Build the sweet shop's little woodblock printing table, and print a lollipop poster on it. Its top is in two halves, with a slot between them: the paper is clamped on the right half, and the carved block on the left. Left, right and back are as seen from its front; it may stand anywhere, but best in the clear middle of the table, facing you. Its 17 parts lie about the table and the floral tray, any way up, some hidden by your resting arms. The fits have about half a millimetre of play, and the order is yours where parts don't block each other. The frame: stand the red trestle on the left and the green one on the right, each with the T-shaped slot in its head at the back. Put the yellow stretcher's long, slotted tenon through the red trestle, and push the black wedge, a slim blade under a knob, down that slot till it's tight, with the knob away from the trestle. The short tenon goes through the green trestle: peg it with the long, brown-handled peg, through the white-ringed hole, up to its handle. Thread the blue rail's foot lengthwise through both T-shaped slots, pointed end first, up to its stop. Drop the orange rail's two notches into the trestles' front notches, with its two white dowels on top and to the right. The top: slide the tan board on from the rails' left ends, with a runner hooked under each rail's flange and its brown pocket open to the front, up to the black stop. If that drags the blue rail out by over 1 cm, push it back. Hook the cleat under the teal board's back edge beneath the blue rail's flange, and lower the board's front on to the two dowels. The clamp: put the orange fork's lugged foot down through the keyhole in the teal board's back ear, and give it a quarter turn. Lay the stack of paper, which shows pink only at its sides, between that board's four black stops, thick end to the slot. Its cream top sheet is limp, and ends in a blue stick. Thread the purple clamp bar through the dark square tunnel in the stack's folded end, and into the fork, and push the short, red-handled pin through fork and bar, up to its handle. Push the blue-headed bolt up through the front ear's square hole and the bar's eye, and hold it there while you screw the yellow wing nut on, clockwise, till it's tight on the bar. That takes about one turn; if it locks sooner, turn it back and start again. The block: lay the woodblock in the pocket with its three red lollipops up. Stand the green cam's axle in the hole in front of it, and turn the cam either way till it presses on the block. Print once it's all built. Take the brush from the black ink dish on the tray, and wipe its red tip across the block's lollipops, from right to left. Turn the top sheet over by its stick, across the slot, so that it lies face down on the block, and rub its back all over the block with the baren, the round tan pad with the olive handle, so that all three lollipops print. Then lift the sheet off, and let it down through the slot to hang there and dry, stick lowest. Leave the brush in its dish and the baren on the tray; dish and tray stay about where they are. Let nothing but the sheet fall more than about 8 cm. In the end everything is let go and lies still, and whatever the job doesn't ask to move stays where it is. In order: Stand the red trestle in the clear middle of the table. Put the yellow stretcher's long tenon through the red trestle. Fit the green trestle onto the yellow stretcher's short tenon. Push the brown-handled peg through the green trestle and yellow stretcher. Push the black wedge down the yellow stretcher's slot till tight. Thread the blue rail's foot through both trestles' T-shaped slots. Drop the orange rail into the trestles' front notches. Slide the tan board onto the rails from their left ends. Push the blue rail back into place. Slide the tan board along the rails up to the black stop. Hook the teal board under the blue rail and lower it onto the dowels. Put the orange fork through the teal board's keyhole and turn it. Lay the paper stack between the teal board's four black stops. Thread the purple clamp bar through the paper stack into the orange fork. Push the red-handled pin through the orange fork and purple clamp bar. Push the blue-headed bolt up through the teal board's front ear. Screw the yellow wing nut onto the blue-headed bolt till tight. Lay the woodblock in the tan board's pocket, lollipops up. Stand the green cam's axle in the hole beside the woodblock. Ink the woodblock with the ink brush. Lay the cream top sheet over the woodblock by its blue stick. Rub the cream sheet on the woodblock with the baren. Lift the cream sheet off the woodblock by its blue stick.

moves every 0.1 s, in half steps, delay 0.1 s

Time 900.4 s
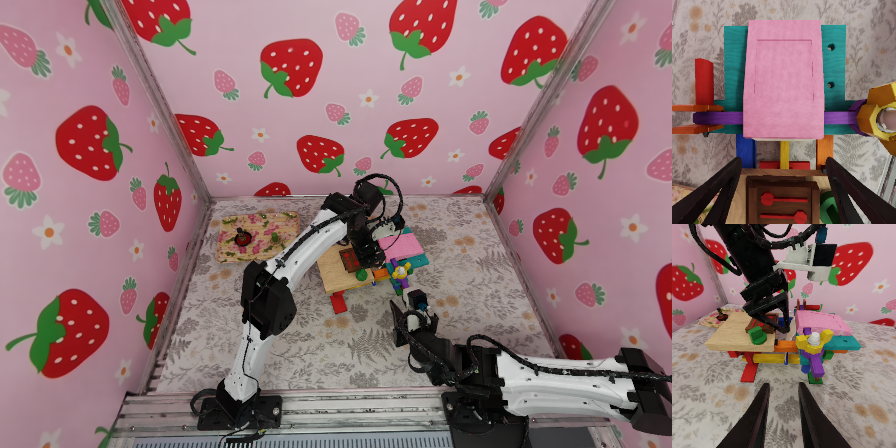C550 R539672332471526592595499530032 L528676370540591513528501404087

hold
hold
hold
hold
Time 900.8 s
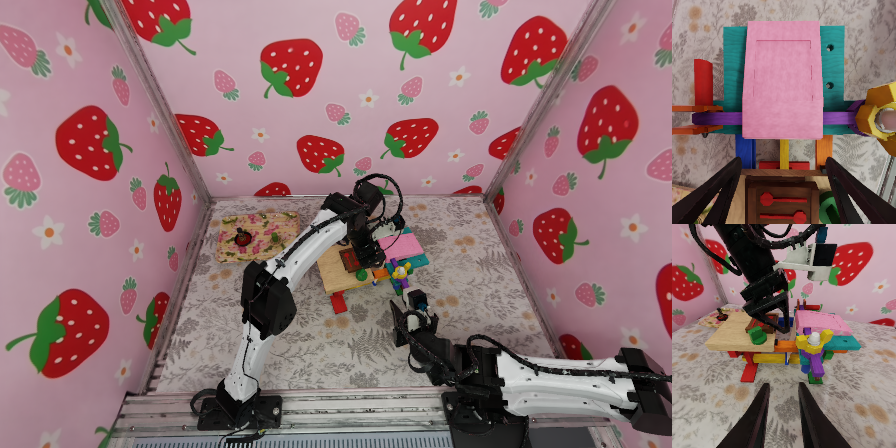C550 R539672332471526592595499530032 L528676369540591512528500404087

hold
hold
hold
hold
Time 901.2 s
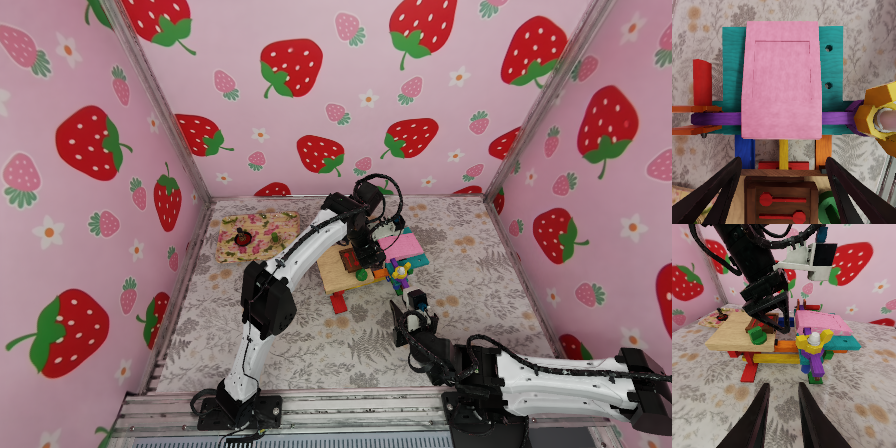C550 R539672332471526592595499530032 L528676369541591512528500404087

hold
hold
hold
hold
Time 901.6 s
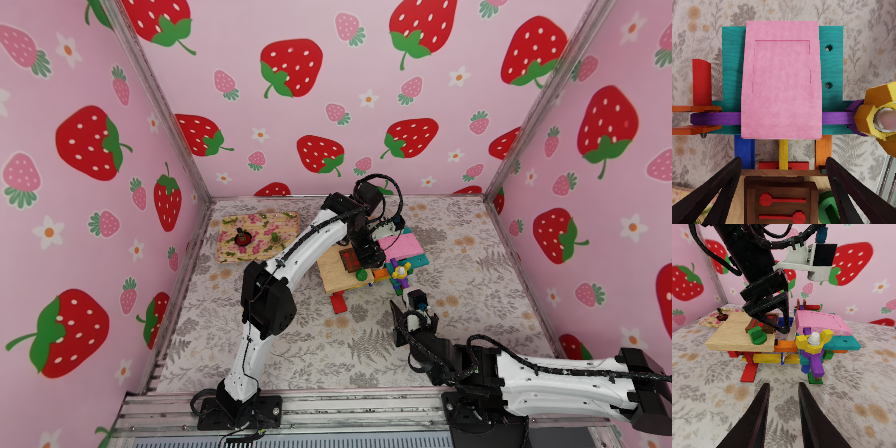C550 R539672332471526592595499530032 L528676369540591512528500404087

hold
hold
hold
hold
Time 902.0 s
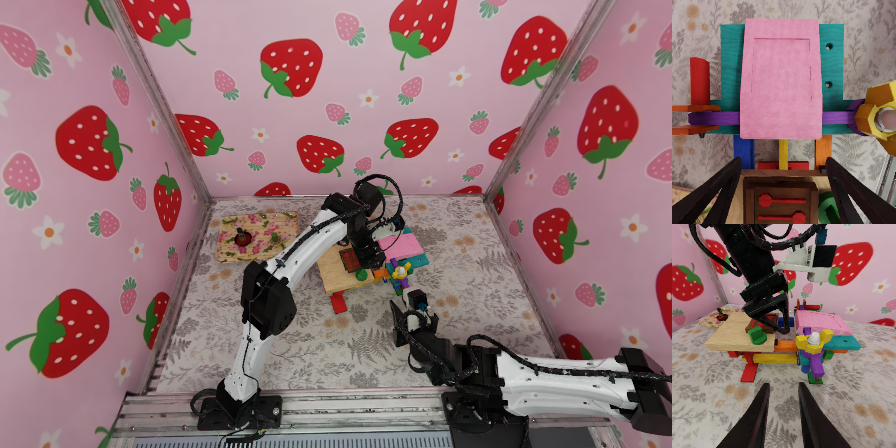C550 R539672332471526592595499530032 L528676369540591512528500404087

hold
hold
hold
hold
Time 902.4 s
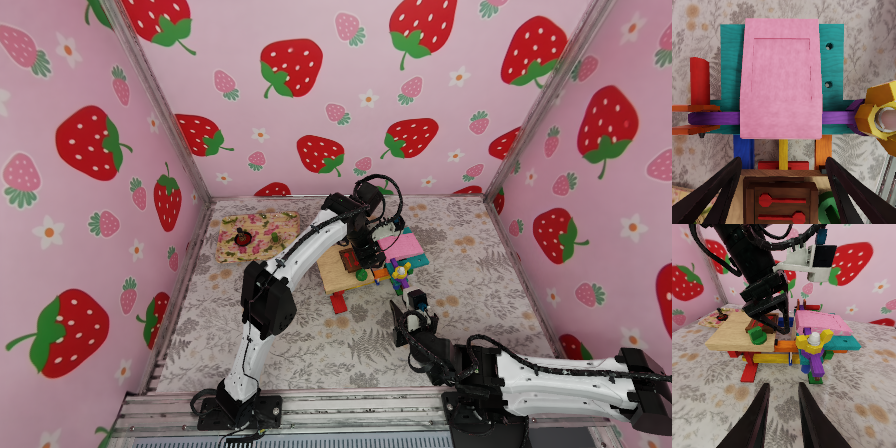C550 R539672332471526592595499530032 L528676369540591512528500404087

hold
hold
hold
hold
